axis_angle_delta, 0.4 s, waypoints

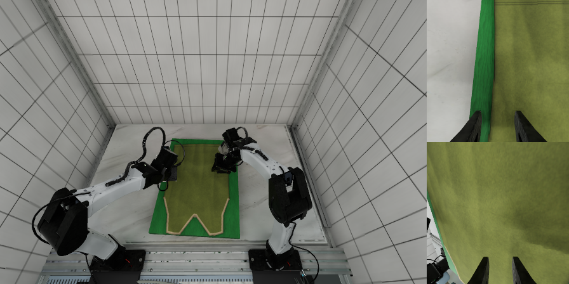R 340 -77 130, 6 52 -85, -1 -85 -52, 26. L 336 138 123, 57 -1 -82, 0 -100 1, 38. Camera -108 -66 886, 63 0 -78, 0 -100 0

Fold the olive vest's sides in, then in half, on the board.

right position: -0.1 0.6 -1.2; rotation: 0.62 0.68 0.39 4.8; gripper: 0.6
left position: -0.2 0.4 -0.9; rotation: 0.23 0.06 -0.97 2.3; gripper: 3.0
